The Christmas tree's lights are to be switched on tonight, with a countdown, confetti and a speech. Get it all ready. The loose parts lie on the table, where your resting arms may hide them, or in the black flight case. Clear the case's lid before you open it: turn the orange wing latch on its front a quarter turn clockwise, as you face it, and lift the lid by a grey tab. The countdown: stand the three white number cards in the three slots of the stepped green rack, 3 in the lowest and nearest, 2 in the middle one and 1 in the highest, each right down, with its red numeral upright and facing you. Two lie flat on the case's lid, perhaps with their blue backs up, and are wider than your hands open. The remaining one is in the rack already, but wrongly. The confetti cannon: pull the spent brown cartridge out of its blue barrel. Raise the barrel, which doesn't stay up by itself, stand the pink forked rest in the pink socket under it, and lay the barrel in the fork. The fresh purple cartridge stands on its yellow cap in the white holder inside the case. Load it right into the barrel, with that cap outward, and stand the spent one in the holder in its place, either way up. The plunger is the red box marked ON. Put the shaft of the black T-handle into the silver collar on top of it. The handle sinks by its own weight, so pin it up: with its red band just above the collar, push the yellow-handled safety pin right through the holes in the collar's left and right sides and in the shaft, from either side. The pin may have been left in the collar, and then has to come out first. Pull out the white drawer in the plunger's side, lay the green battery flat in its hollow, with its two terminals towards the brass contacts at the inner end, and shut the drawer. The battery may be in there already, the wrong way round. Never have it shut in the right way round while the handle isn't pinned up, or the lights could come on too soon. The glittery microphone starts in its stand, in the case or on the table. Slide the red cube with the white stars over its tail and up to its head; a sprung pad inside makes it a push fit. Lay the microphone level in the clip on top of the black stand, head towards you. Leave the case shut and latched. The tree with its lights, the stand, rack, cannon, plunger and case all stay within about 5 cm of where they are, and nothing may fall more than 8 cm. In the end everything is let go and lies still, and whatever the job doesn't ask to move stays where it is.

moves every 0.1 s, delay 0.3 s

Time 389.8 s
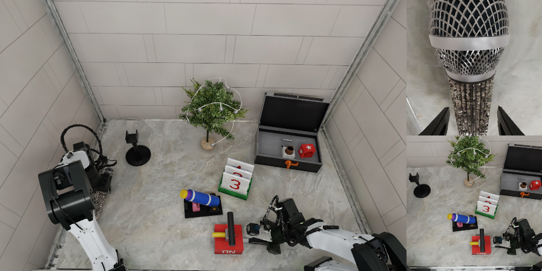C550 R545734315430571501496498400003 L400734367500600504600501496058

L500499501500500500484
L500500501500500500485
L500499501500500500485
R502498497 L501495499499500499490
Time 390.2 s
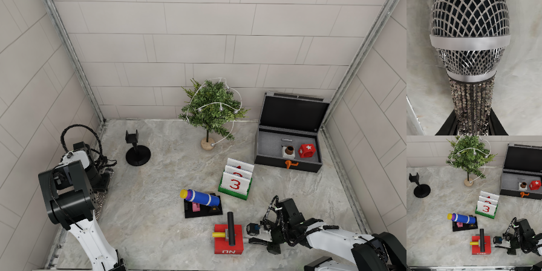C550 R545734315430571501496498400003 L399734367499600504600501496035

R506496495499498501500 L502490497
R508495495 L502482496498498499490
R510496496 L502474496498497499490
R512498495 L505465501499489499490
R513499494498499498500 L508459506501480500490
R515500495497501496540 L517468512501467500490
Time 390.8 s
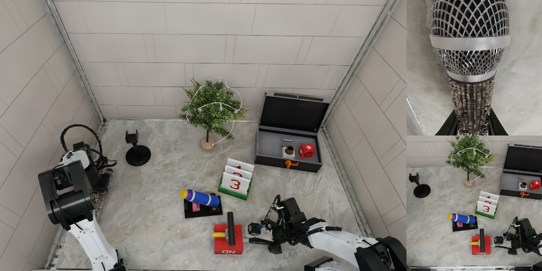C550 R545731316428569501498500400003 L400732365500600502600500496034

R516499498496503496540 L525480516501456499490
R524498514495511493540 L531492516499449498490
R531497529494519490534 L532499515499446498490
R539495547493528488525 L532501514499444499490
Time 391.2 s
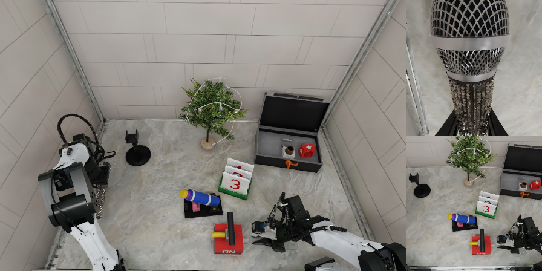C550 R548729316428569502496499400043 L404723369499600504598500518034

R546497556491533485508 L531504513498444499490
R551498558488537485500 L532504511497444500490
R554498558488539486500 L532504510497443500490
R556497557488539488500 L532501508497443500490
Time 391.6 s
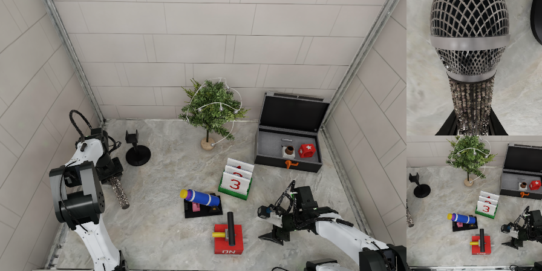C550 R557723331434573518473499404076 L417723373499600503580499560034

R557497556489540490500 L532499506497443501490
R558496556490539492500 L532497505497444501490
R559495555491538493500 L532497503497444502490
R560494556493537495500 L530500503498449502490
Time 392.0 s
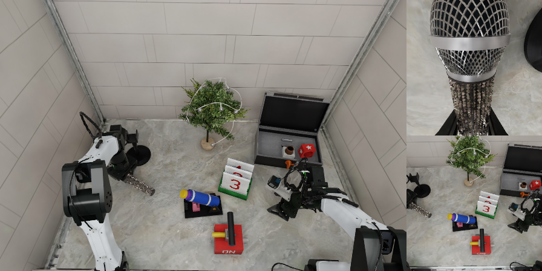C550 R571718352449579534440496420076 L430722376499600502542499591034

R561494556495536496500 L528503503498453502490
R562496555497535497500 L520513503498465502490
R563496556499534497500 L513521503498476502490
R564497556501532497500 L504526502498485502490
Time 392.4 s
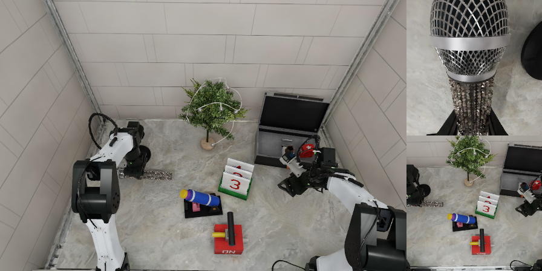C550 R587712371464581547417495445076 L443720378498600502499498600034

R565498556503531497500 L499528501498490502490
R560503549503526497500 L496528498497494502490
R555508543503523497500 L496526497497496502490
R542515532501517496500 L496522497497497502490
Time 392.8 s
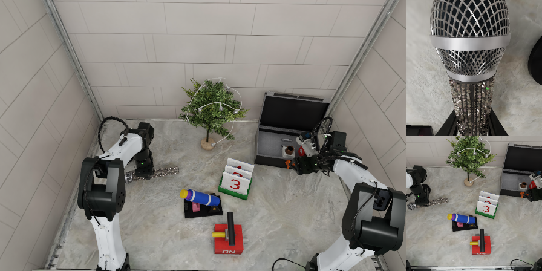C550 R603707389478579557405495471076 L447725379498600502481497598034

R531519524499512496500 L496518496497497502490
R523517514499509496500 L496517496496497502490
R519513507499507496500 L496517495496498502490
R517510503499506496500 L496516494495498502490
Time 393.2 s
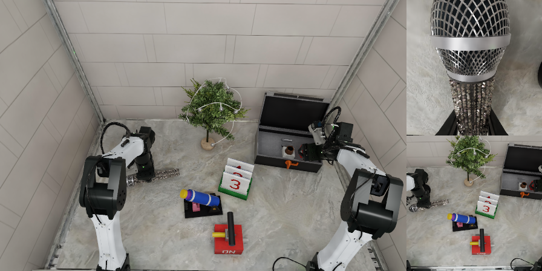C550 R613708401487578562401495485076 L447729379498600502480497598034

R516510502499505496500 L496514494495498502490
R516510502499505496500 L496511494496498502490
R516510502499505495500 L496510494496498502490
R514510501499504496500 L496510495496498502490
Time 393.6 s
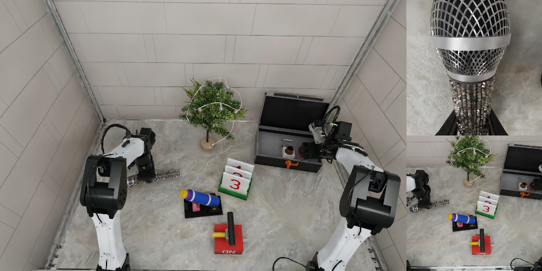C550 R614709402488578562401495487076 L447731379498600502479498598034

R510508500498503497500 L496509494496498502490
R505505500 L496508494496498502490
R502502499 L497505495497499502490
R500500500 L498503496
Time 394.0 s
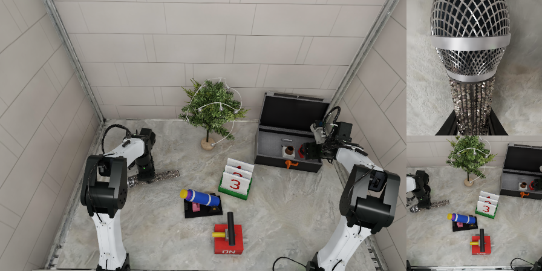C550 R618711403493578562400498490076 L447732379497600501479499598034

L499501497
L500501497
L500500497
hold
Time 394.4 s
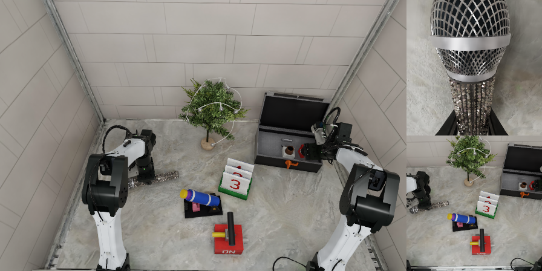C550 R618712402494579561400499491076 L446733378496600499478500597034

hold
hold
R498501499
R498501499
